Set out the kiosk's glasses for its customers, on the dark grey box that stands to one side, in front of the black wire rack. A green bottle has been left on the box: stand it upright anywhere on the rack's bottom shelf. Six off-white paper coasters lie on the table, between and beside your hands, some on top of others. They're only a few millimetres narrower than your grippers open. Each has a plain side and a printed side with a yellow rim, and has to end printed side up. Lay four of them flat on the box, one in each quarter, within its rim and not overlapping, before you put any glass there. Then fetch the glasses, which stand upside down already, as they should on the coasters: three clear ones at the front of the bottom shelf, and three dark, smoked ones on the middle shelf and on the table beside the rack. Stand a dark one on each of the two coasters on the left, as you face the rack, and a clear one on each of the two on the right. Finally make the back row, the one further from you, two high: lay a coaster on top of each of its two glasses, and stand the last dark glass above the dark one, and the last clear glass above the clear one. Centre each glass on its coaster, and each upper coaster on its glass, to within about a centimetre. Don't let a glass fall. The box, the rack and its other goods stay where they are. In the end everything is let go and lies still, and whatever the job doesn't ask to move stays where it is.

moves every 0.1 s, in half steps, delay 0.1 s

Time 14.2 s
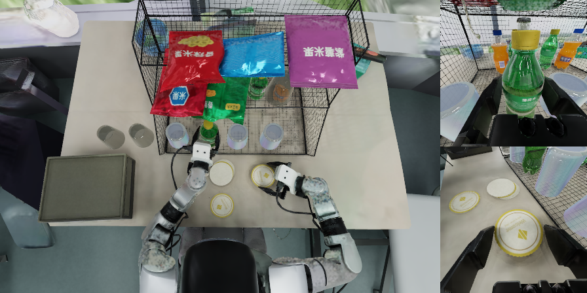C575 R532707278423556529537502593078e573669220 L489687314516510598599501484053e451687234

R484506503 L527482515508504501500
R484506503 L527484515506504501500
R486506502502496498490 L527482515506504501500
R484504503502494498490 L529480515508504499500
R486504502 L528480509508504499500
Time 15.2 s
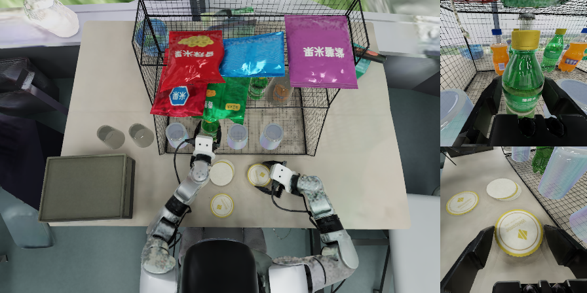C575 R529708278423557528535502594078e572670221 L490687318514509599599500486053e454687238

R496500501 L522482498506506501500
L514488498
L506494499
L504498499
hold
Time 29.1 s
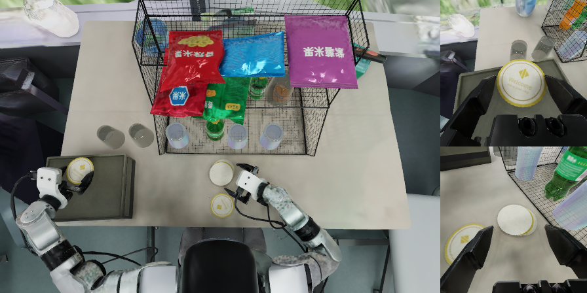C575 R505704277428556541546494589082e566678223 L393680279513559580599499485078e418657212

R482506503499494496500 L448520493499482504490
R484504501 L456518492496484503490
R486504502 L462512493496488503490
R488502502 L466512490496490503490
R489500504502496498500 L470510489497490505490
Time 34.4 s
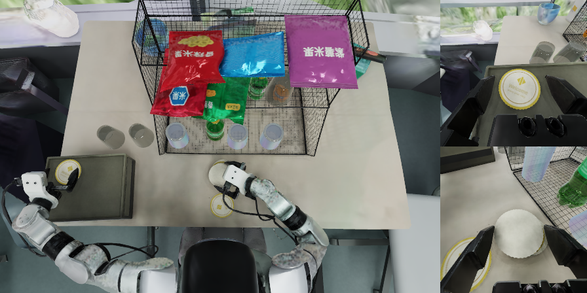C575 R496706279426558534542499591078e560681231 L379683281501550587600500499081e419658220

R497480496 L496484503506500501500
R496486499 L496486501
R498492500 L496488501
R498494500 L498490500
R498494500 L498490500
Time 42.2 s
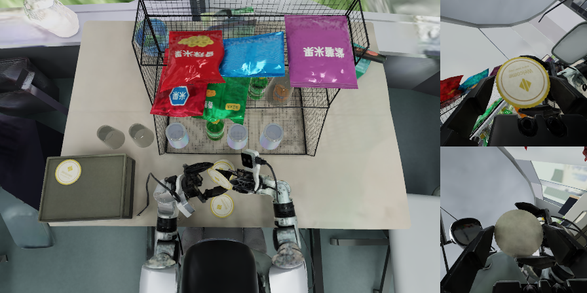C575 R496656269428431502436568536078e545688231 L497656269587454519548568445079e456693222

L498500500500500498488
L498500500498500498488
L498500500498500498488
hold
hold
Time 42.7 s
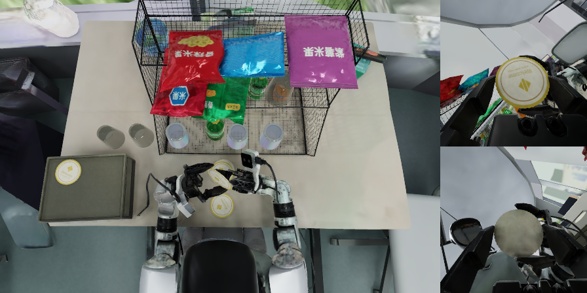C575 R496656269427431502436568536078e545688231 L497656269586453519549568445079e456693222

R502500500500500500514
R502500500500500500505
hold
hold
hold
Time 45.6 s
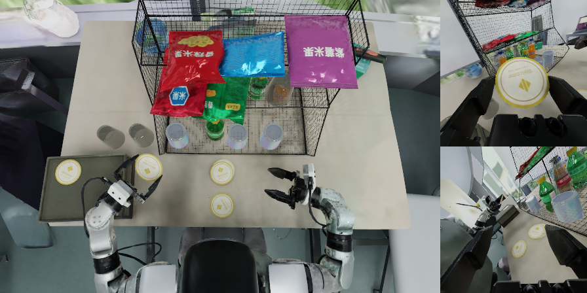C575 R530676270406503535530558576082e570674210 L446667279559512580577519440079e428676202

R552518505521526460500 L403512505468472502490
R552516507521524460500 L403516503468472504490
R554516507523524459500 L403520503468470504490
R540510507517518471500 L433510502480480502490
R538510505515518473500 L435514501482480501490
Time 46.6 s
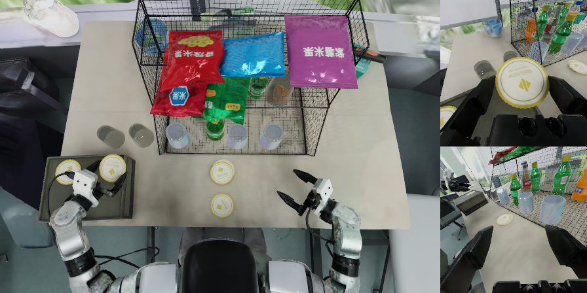C575 R545683270426528561566521572082e569672199 L418678281534546582592502461079e421666204

R529506503509512480500 L458514503491486504490
R527506503507510484500 L462512503492488503490
R527506501507510484500 L462508503493488505490
R529508501507512484500 L462508503493488505490
R527508501505510485500 L466504502493490505490
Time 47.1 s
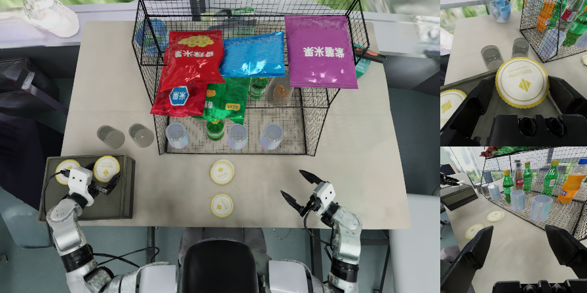C575 R548684270432530567572510569082e568672196 L412684281528554580595499468079e420664206

R522506500504508487500 L470502503495492505490
R520504500504508487500 L472500503497492505490
R520504500504508487500 L474500503497492505490
R520504500504508487500 L474496503497492505490
R520506500504508489500 L474494505499492504490
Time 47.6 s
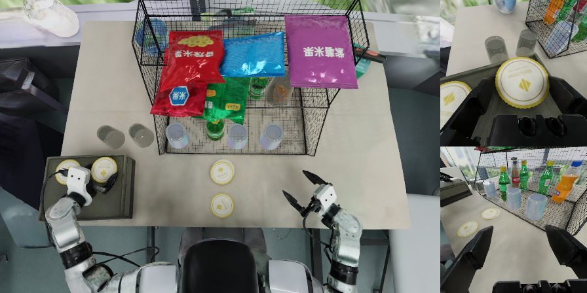C575 R550685270436532569574504567082e567672195 L409687281525558578596498471079e420664208

R518504499503508491500 L478492504501494504490
R516502499501506494500 L482490503501494504490
R514502499499504494500 L484486503503496504490
R514502499499504494500 L486484502503496506490
R514504499499504494500 L486484502503498506490
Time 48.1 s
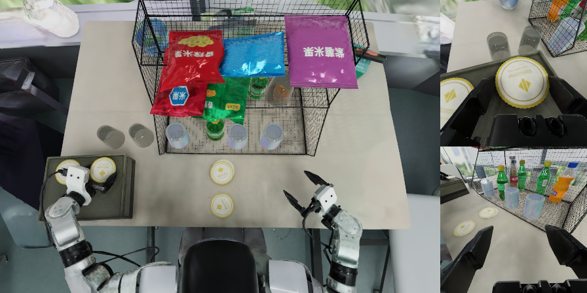C575 R551685270437533571575502566082e567672194 L408688281523559577596497473079e420663209

R512502500 L486484502503498506490
R508502501 L488488502
R504502499 L492490501
L496494501
L498496500
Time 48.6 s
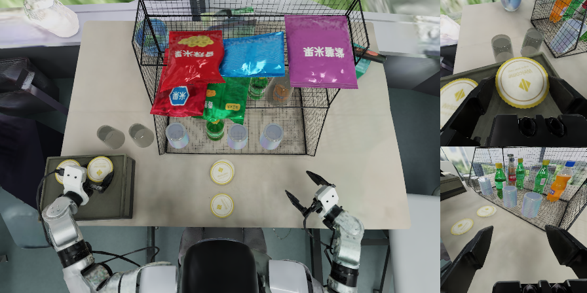C575 R552685270439534571576501565082e567672194 L406686282521559578597500474079e420663209

hold
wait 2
L500508500
L498516502
L500520502
L500522500
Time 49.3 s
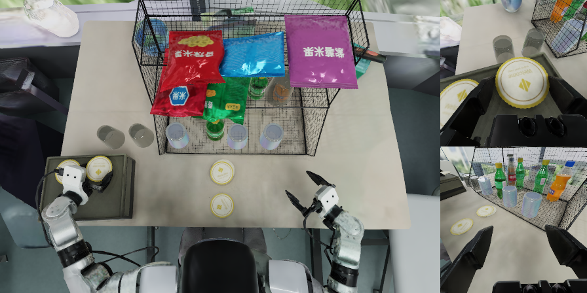C575 R552685270439534572576501565082e567672194 L405688282520559578597501474079e420663209

L502514500
L502508500
L502506502500500498514
L502504502502500498505
L502504500
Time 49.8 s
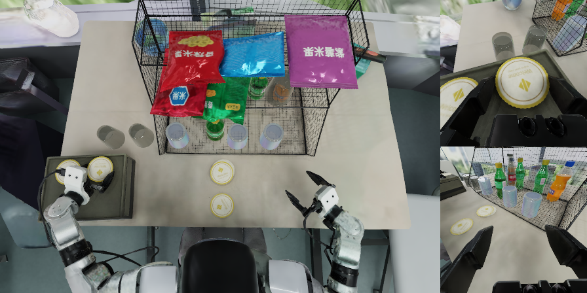C575 R552685270439534572576501565082e567672194 L405689282520559578597501474081e420664209

L504504499
hold
hold
hold
hold
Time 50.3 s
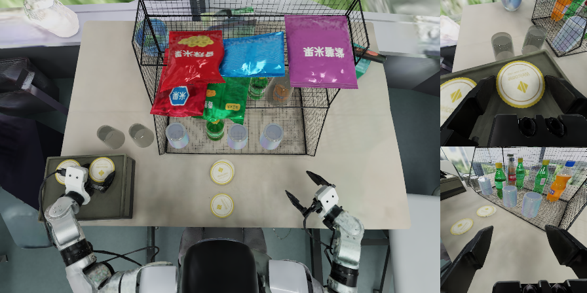C575 R552685270439534572576501565082e567672194 L405689282521558579597500474082e420665209

L502478500509502496500
L504456501521502494500
L527450503528518495500
L548454508526532499500
L562470507521542502500
L568482506517544505500
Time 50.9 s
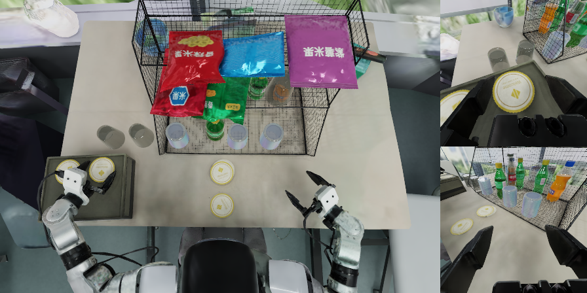C575 R552685270439534572576501565082e567672194 L411682283534546582592503461082e421666208

L572492505515544505500
L572498503514544508500
L578500502512546508500
L583502499510548508500
L588504494505544507500
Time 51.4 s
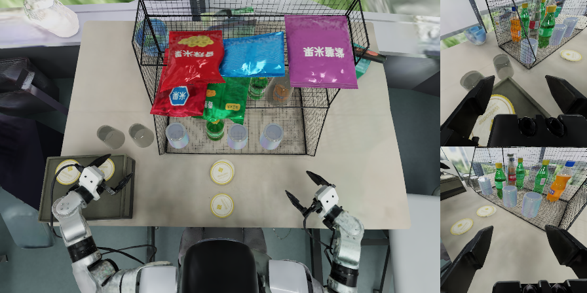C575 R552685270439534572576501565082e567672194 L427681283558540571573512433082e421668211

L590506490503542508500
L574506491503534506500
L574506491503530504500
L577508488501528504500
L587510486499530504500
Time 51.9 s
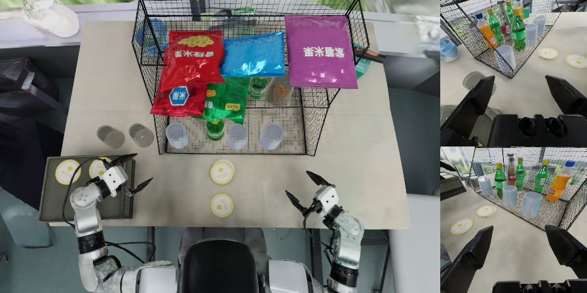C575 R552685270439534572576501565082e567672194 L444683281573542554553516416082e422669213

L561506491499520504500
L560512493496518503500
L568518494494520503500
L580522494495524505500
L562518493496518503500
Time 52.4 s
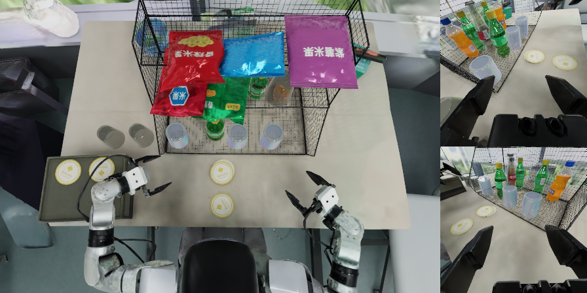C575 R552685270439534572576501565082e567672194 L459686279580546540537515408082e423671216

L558524496494516503500
L565532500493516505500
L575538501491520506500
L557532498491514506500
L553536501491512506500
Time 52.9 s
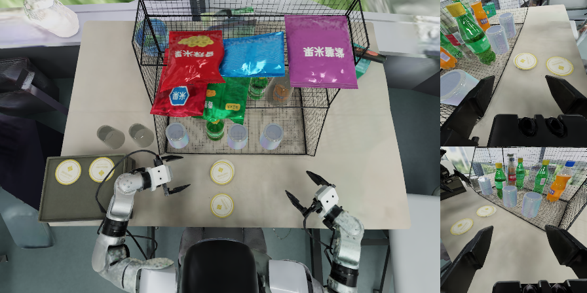C575 R552685270439534572576501565082e567672194 L472691279582549527525512404082e426674223

L560542504489514506500
L568546506489516506500
L549540503491510508500
L541534501493508507500
L537528503493508505500
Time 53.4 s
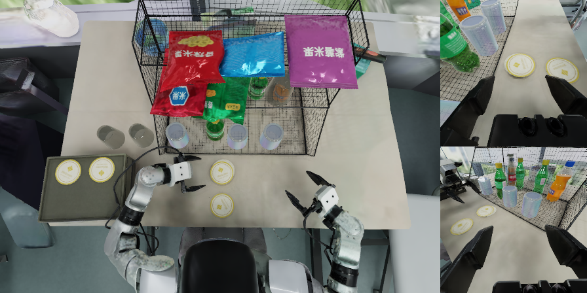C575 R552685270439534572576501565082e567672194 L484700279582554517516506402082e431677230

L538524505494510503500
L531520505494508503500
L527516501496508503500
L523510502498506502500
L521508502498506502500
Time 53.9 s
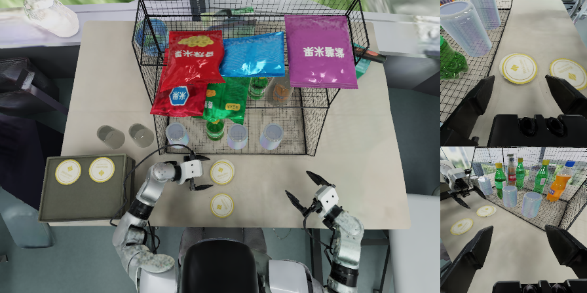C575 R552685270439534572576501565082e567672194 L489704280582557511512502401082e435679234

L521506502
L521506502500506502500
L521506502
L517502503
L513498502
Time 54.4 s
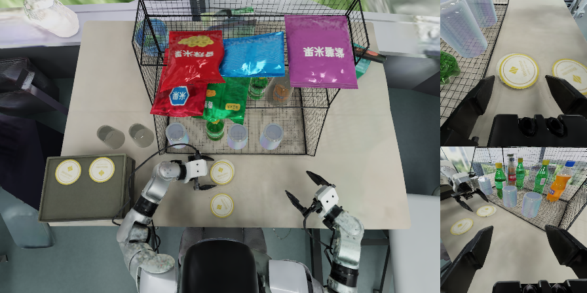C575 R552685270439534572576501565082e567672194 L492707280581558508510500401082e437679235

L509494503
L509492503
L509492503
L509492503
L506494501
L504496501
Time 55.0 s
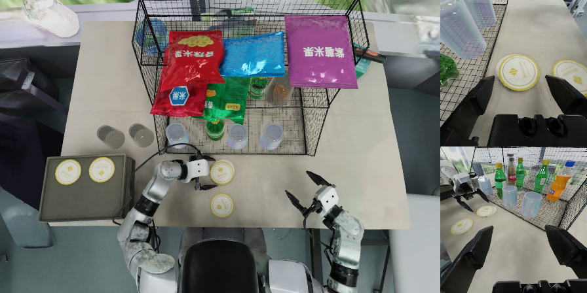C575 R552685270439534572576501565082e567672194 L493706280581558508509501400082e437679236

L504498499
hold
hold
hold
hold
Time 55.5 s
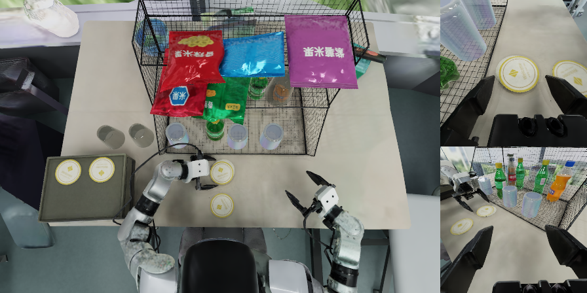C575 R552685270439534572576501565082e567672194 L493706280581558508509502400082e438679236

L509506503
L513512504
L513514506
L509512504
L511510504
L511512504498500500500
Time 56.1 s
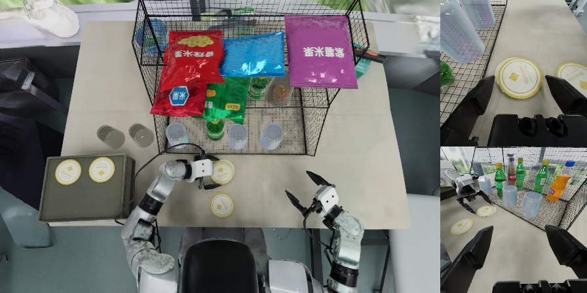C575 R552685270439534572576501565082e567672194 L496708281582557508509501400082e440680237

L507508503
L503508504496500501500
L502508502
L502508502
L500506500
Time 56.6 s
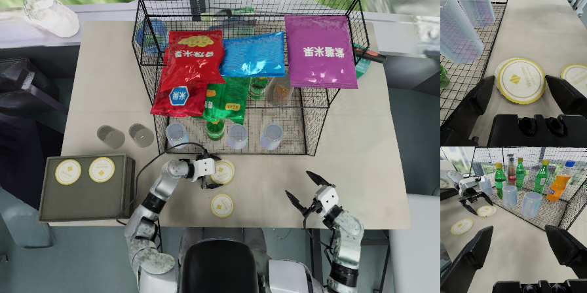C575 R552685270439534572576501565082e567672194 L498710281582557507509500400082e441681238

hold
hold
hold
hold
L498502500498500502484
L498502500498500502484
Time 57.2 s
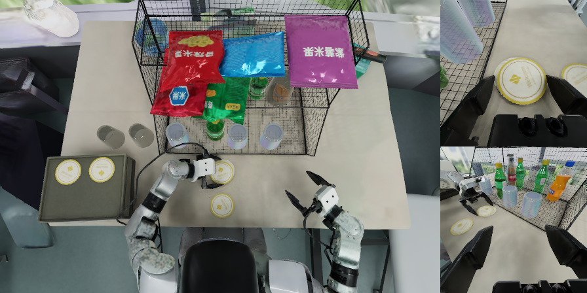C575 R552685270439534572576501565082e567672194 L498710282581558507509500400078e441681238

L500502498498500500489
L498502498498500500489
L498502498498500500489
hold
L499492496
L499482492
L499460486
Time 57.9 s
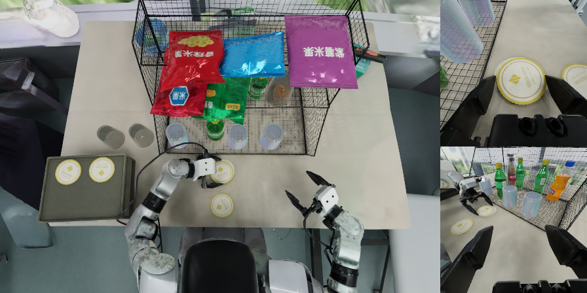C575 R552685270439534572576501565082e567672194 L497710281580559506509499400078e441680238

L503442483
L506456487
L505476493
L504490499
L502492502
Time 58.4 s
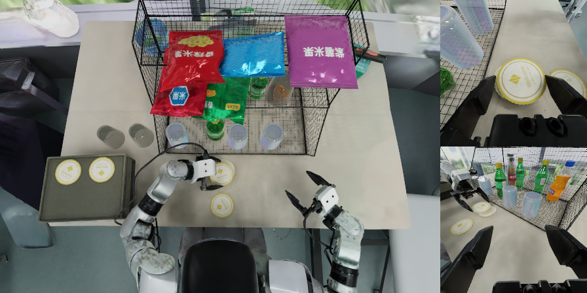C575 R552685270439534572576501565082e567672194 L497703279580559506509499400078e439679238

L502492502
L502492502
L502494502
L500496502
hold
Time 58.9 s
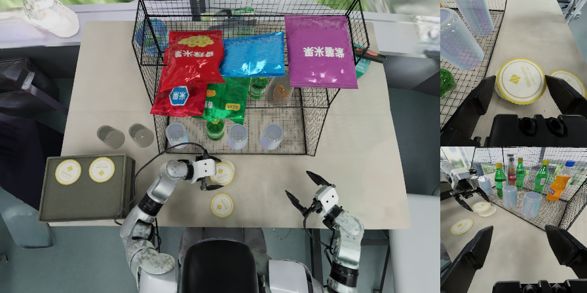C575 R552685270439534572576501565082e567672194 L498703279581558506509499400078e438679237

hold
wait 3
L472492493500488500490
L445486486498474502490
L436484481496470503490
L438478483498470500490
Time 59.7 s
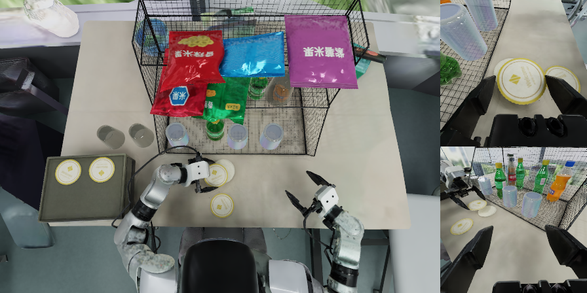C575 R552685270439534572576501565082e567672194 L490701277579560514519498402078e434678231

L432476484498468500490
L434480485498470500490
L432478486498470500490
L428478486498468500490
L428478486498468500490
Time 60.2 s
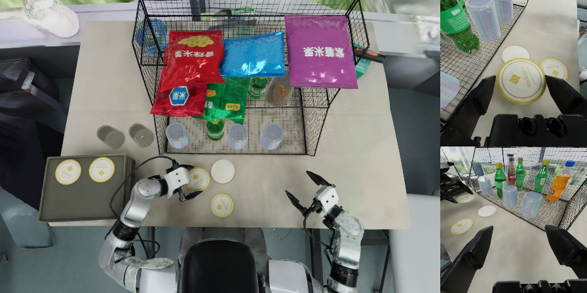C575 R552685270439534572576501565082e567672194 L475697273573561531541496409078e427675219

R485506505500498498500 L427476491498468500490
R467514508497494496500 L421474492498468500490
R455520508495492495500 L417474491498468502490
R467514506497494496500 L442482494498478502490
R467514506497492494500 L442480496498480502490
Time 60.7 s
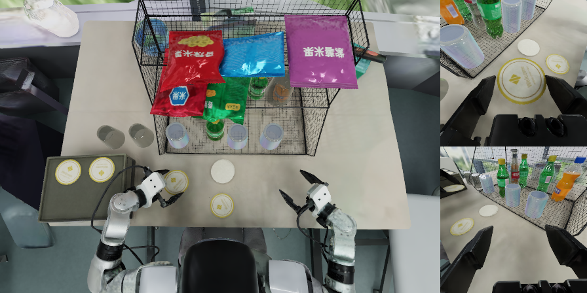C575 R546688271438537569574500567082e567673195 L459690271564561547561497421078e424672208

R463516509497492494500 L432478496498478500490
R453520508495490495500 L417476492496472501490
R465516506497492494500 L436482495498478500490
R465516506497492494500 L436480495496478501490
R461518507497492494500 L428478497496476501490
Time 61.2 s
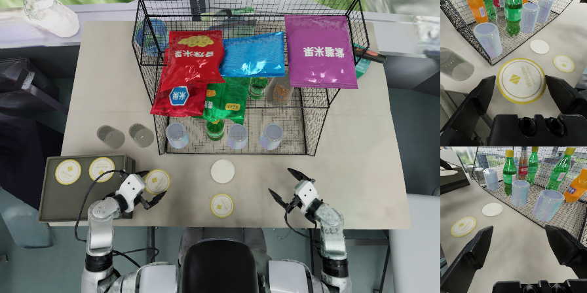C575 R539692273435541565571499571082e567674198 L446685271556561556572497431078e423669204

R453520508495490495500 L416474495496472501490
R464516504495492495500 L434482496496478501490
R464516504495492495500 L432482494496478501490
R460518505497492494500 L426482493496476499490
R455520508497490492500 L411478492496472501490
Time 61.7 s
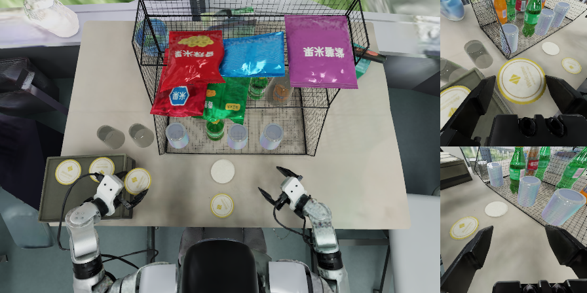C575 R531695275434544560567499574082e567675202 L434679271548560563581497441078e422666202

R466516504497492494500 L432486494496478501490
R464516504497492494500 L429492490496476503490
R461518507497492494500 L420498486496474503490
R453520508497490492500 L405498482498470502490
R464516504495492495500 L426500485498478502490
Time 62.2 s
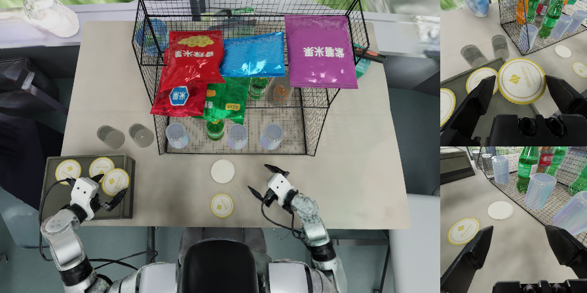C575 R523698277432548556562498578082e567678208 L418676269537560571590496456078e421663201

R464516502495492495500 L429508480498478502490
R460518505497492494500 L422516475497474505490
R452520507497490494500 L412518471499470504490
R464516504497492496500 L431516476496476503490
R466518504495494495500 L430520474496478503490
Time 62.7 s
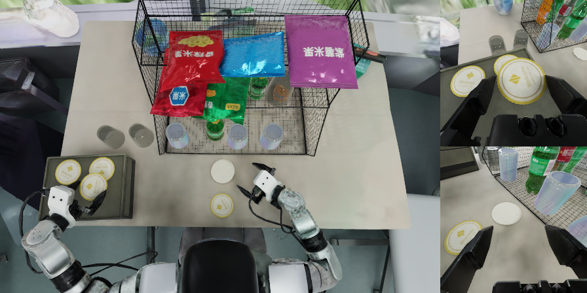C575 R515701278430551550557498582082e565680215 L404677266524558577596498472078e421663200

R463520507497494494500 L426524471496476503490
R457520508497492492500 L417526468499472504490
R467518506497492494500 L434520471498478502490
R470516505497494494500 L442520474496480503490
R474514505497494494500 L447518477496482503490
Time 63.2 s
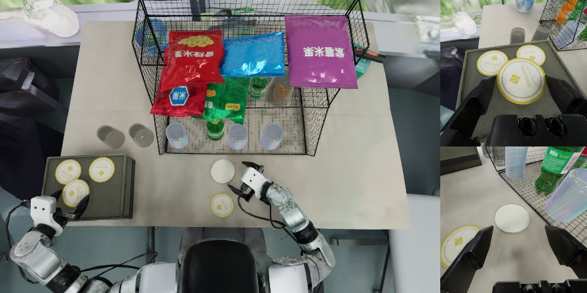C575 R508705279430555546554498584082e563682220 L391681262512557581599498487078e421663200

R474512505499494496500 L454514480497484505490
R480510504499496496500 L460512481495488505490
R482506503499496496500 L466512482494490503490
R485502505 L471510483494490503490
R487504504 L475512484494492503490
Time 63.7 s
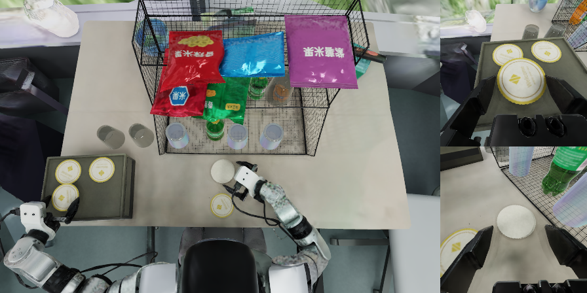C575 R504707279430557543551498586082e561683223 L383683259505556582600499495078e421663201

R487502504 L477510486494494503490
R487502504502496498500 L477510486494494503490
R487500504 L479510485494494501490
R489500504 L483510487494494501490
R491498504 L490508490492496501490
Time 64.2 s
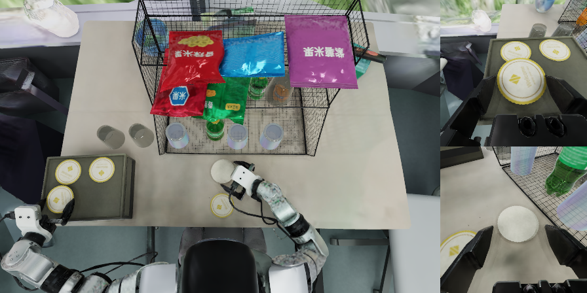C575 R503708280430558542551498586082e560683225 L380684258501556583600499500078e420663202

R494498503 L494506491492498503490
R494496503 L497506492492500503490
R494496503 L497506492492500503490
R494496503 L496506491492500501490
R496496503 L497504492
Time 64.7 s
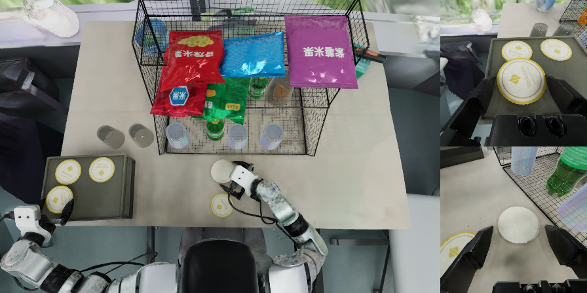C575 R502708280430558542550498586082e559683225 L379684258500557582600500499078e420663203

L497504494
L499504496
hold
hold
hold
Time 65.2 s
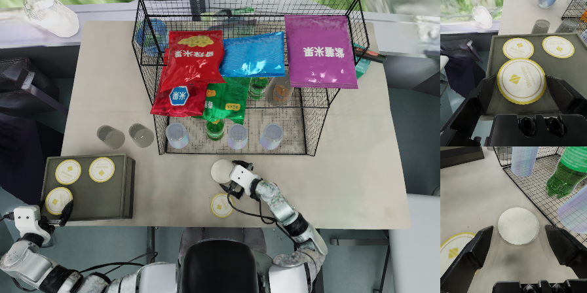C575 R502708280430558542550497587082e559683226 L379684257500558581600500500078e420662202

hold
R492508503 L500508500
R487512506 L500514500
R487516508 L500518498
R491514508 L500518498
R491512508 L498516500
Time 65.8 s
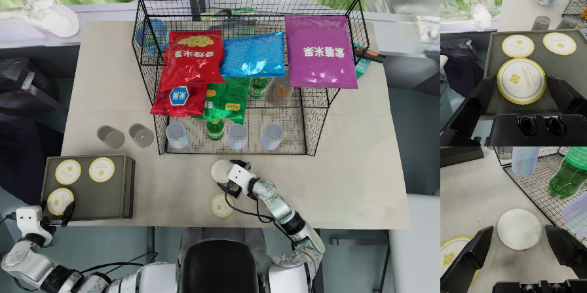C575 R500710281430558542550498587082e557684227 L379687257500559581600501499078e420663203

R491512508 L498516500
R493508505498500500500 L498512498
R497508505 L500508500
R496508503496500503500
R498508500 L500502502502498500514
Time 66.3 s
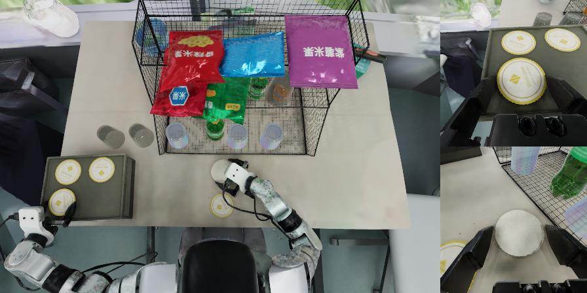C575 R499712282430558542550499586082e556685228 L379689257500559581600500499079e421664203

R498504500 L500502502502498500505
hold
hold
hold
hold
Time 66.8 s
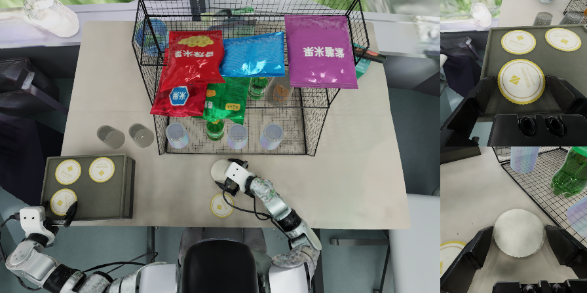C575 R498712283430558541550499586082e556685228 L379689257500559581600500500081e421664203

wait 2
R500502498500498500484
R500502498500498500484
R500502500500500500489 L500494500504500499500
R502502500500500498489 L500490500
R502502500500500498489 L500484500508500501500
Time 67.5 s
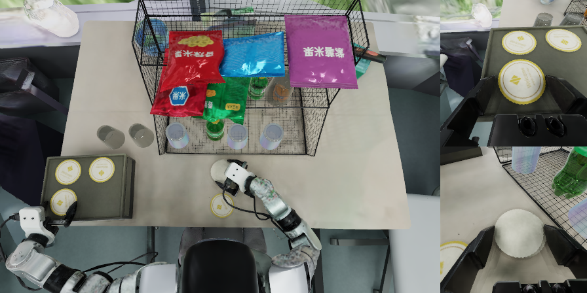C575 R498712282429558541550499587078e556685228 L379688257499558582600500501081e421664203

L502480500510502500500
R500490498 L502472502514502499500
R497480494 L502470500514502499500
R497472492 L502476500512500500500
R495468495 L502482502508502501500
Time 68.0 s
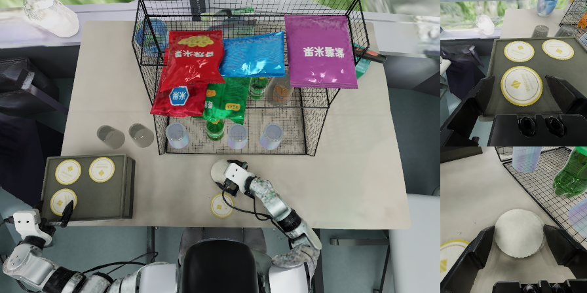C575 R498711281430559540549499587078e556684228 L379683257499550586600501501081e421664202

R495472497 L502486502506502499500
R493476497 L502488500
R493478497 L500486500506500499500
R495478497 L502488500
R493478495 L502488502504502501500
